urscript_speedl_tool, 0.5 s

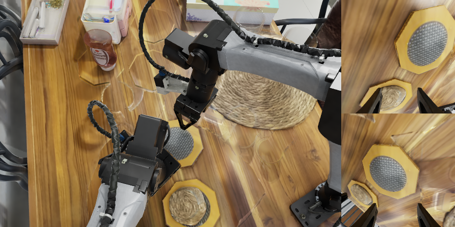R 48 632 261, -17 93 -31, 52 36 78, 58. L -18 640 130, 22 95 21, 69 -30 66, 51. Camera 714, 0 92 40, 100 0 0

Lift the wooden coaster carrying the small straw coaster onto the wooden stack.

speedl(in_tool([-0.196, -0.114, 0.059, -0.02, 0.29, 0.83]), a=5) # right
rq_move(129) # right
speedl(in_tool([-0.112, -0.098, 0.009, -0.09, -0.31, 0.86]), a=5) # left
rq_move(150) # left
